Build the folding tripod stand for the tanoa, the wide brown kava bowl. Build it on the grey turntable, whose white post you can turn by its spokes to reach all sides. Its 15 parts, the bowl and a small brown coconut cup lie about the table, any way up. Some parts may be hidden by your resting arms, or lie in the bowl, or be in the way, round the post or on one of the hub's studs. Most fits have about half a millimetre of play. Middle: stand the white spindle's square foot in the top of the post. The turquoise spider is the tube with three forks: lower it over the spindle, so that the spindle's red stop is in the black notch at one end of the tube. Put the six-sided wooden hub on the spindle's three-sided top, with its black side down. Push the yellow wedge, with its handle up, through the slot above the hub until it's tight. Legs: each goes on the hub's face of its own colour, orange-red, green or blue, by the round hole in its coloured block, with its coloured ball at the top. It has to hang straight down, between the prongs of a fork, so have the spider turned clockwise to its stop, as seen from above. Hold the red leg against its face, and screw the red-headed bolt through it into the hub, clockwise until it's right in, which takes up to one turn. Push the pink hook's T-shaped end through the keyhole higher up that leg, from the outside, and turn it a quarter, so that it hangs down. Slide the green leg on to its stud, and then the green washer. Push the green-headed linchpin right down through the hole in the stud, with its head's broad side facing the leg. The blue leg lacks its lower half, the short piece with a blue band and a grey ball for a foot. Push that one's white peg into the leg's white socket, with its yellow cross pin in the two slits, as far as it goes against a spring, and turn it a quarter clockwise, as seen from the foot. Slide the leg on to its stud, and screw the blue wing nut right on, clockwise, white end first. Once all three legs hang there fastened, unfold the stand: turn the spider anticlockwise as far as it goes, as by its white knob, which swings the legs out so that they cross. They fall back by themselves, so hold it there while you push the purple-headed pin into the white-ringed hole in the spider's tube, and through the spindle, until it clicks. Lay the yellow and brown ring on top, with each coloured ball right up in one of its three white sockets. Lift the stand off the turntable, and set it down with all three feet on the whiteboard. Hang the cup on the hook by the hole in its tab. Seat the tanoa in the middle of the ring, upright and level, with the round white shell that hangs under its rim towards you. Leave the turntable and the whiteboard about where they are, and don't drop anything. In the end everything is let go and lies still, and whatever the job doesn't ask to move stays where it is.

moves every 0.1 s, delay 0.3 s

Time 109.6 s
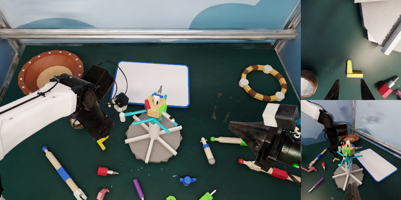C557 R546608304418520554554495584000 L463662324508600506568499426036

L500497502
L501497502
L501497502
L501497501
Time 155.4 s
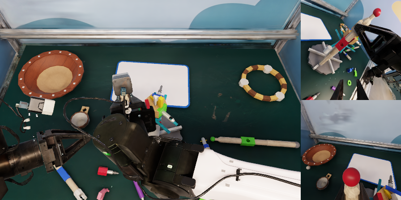C557 R486607322478526594597498524018 L466618301586524545547429448023

R495501497
R496501497
R496501498
R497501498
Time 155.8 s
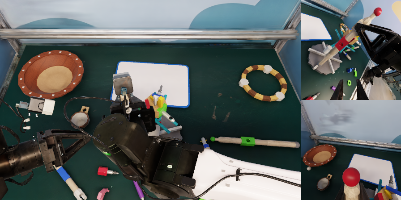C557 R486607322477525594597499524018 L466618301586524545547429448023

R498501499
hold
hold
hold
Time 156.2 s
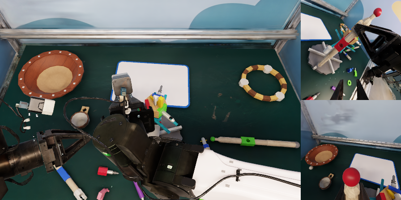C557 R485607322476526594597500525018 L466618301586524545547429448023

hold
R501499501501499500490
R501498501
R502499501502499501490
R505500501
R509501502
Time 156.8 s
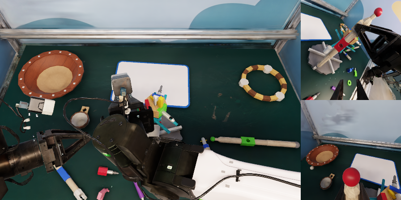C557 R485607322475525593597501526018 L466618301586524545547429448023

R511500503
R514500504
R514500505
R513501506
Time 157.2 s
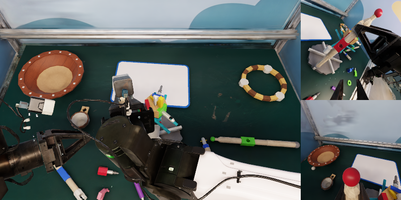C557 R485607321474524593596502527018 L466618301586524545547429448023

R513501506
R513502506
R514502506
R511502505
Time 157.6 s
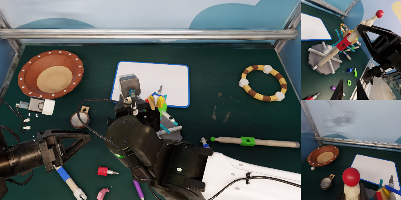C557 R488606322473524593596503527018 L466618301586524545547429448023

R507501504
R505502503
R505502503
R505502503
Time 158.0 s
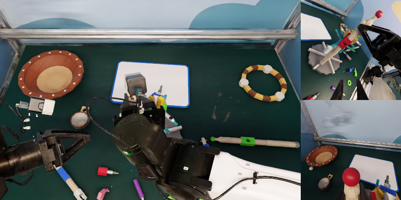C557 R490606322473524593596503527018 L466618301586524545547429448023

R505502503
R504502503
R503501502
hold
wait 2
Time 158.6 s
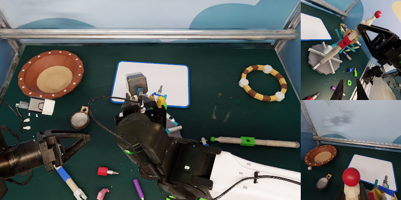C557 R491607323474524593596501527018 L466618301586524545547429448023

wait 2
R504500502
R507500502500499499490
R508500503
R507499502
R506499502
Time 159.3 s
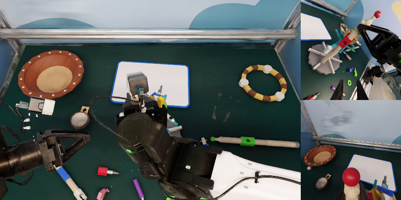C557 R492607323474524593596501527018 L466618301586524545547429448023

R507501502
R506501502
R503500501
hold
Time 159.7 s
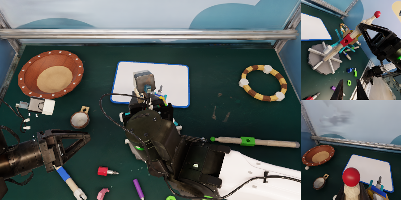C557 R495607324473524593596501527018 L466618301586524545547429448023

hold
hold
hold
L497510498502502506500
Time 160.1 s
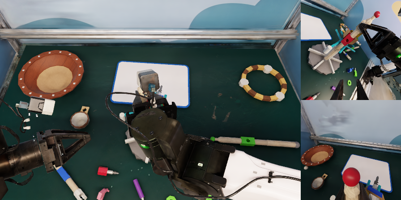C557 R497607325473524593596500527018 L466618301586524545547429448023

L495521495504504513500
L491530494505507519512
L489533494506510523512
L487533496507512525507
L487534494507514525500
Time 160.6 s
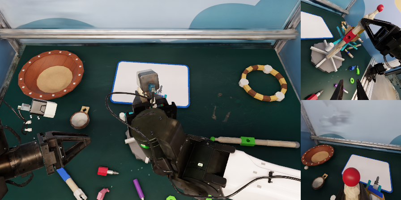C557 R497607325473524593596501528018 L465621300586529543550433446026

L487534494507517524500
L486534493506519523500
L487532494506521521500
L488531493506523519500
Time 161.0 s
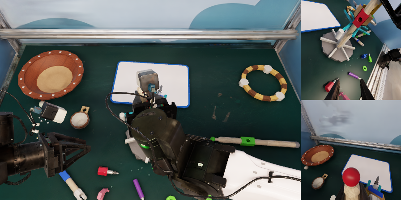C557 R497607325473524593596501528018 L462632300581546535557446438035

L489531493505525516500
L489531493503526514500
L489530493502526512500
L490529493502526510500
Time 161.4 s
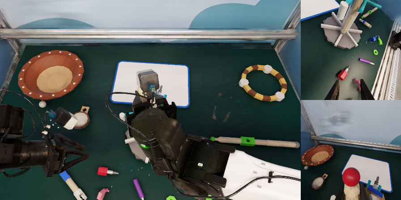C557 R497607325473524593596501528018 L458642300577561521553459426035

L492527493500524507500
L494524493498521504500
L496516493498516502500
L499512493497512501500
